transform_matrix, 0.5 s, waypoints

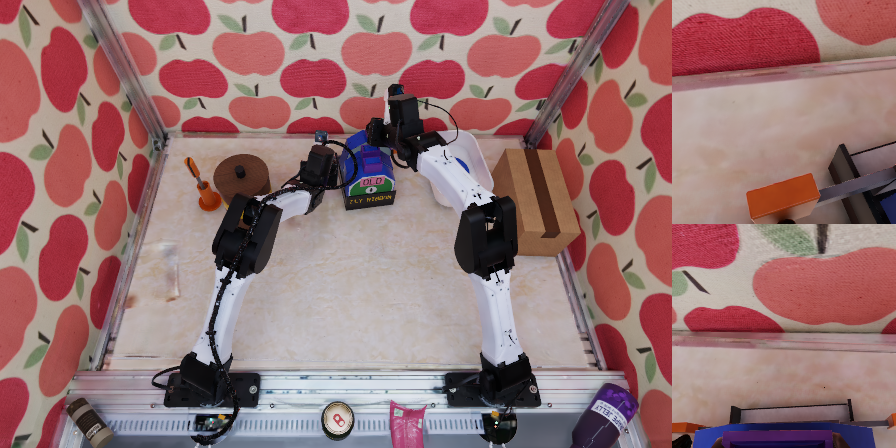R 616 -71 184, 77 28 -57, 15 -95 -26, 45. L 605 75 57, 86 -10 -50, -11 -99 0, 0. Camera -141 50 963, 51 -1 -86, 0 -100 1
right matrix: 0.617 0.151 0.772 0.616 -0.116 -0.953 0.279 -0.071 0.778 -0.262 -0.571 0.184; gripper: 0.045
left matrix: 0.498 -0.113 0.860 0.605 -0.055 -0.994 -0.100 0.075 0.865 0.003 -0.501 0.057; gripper: 0.000

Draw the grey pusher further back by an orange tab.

right matrix: 0.603 0.150 0.783 0.612 -0.094 -0.962 0.256 -0.085 0.792 -0.228 -0.566 0.179; gripper: 0.000
left matrix: 0.495 -0.108 0.862 0.606 -0.047 -0.994 -0.097 0.075 0.867 0.008 -0.498 0.056
